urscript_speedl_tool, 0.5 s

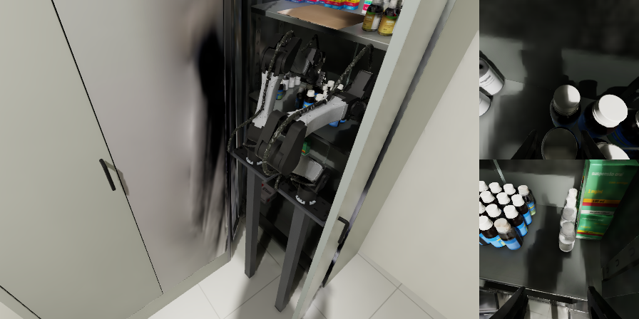R 421 499 807, 55 52 66, 77 0 -64, 56. L 373 582 1241, 50 51 70, 81 0 -58, 41. Camera 696, 0 66 75, 100 0 0

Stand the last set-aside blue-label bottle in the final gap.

speedl(in_tool([0.000, 0.000, 0.000, 0.00, 0.00, 0.00]), a=5) # right
rq_move(101) # right
speedl(in_tool([0.055, -0.013, -0.055, 0.01, 0.00, -0.01]), a=5) # left
rq_move(103) # left
